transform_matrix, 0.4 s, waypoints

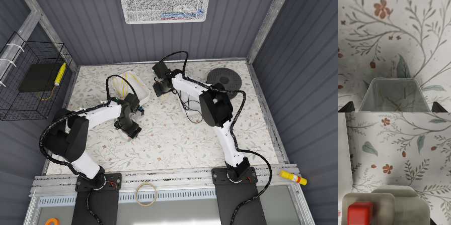R 466 12 67, 43 23 -87, 42 -91 -3, 55. L 235 180 26, -1 1 -100, -62 -78 0, 80. Camera -158 -11 871, 51 -1 -86, -5 -100 -1
right matrix: 0.795 0.424 0.434 0.466 0.359 -0.905 0.228 0.012 0.489 -0.025 -0.872 0.067; gripper: 0.055
left matrix: 0.782 -0.623 -0.012 0.235 -0.623 -0.782 0.009 0.180 -0.015 0.000 -1.000 0.026; gripper: 0.080

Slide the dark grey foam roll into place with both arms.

right matrix: 0.804 0.432 0.410 0.462 0.384 -0.902 0.197 0.008 0.455 -0.001 -0.891 0.042; gripper: 0.076
left matrix: 0.780 -0.625 -0.002 0.237 -0.625 -0.780 0.003 0.180 -0.004 -0.001 -1.000 0.024
